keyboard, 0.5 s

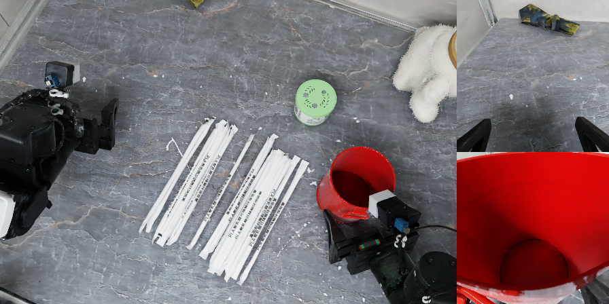R 202 727 162, -31 35 88, 95 4 32, 94. L -239 700 341, 18 48 86, 98 3 -22, 94. Camera 755, 0 94 34, 100 0 0

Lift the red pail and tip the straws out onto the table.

R> d15 r21 s43 e1
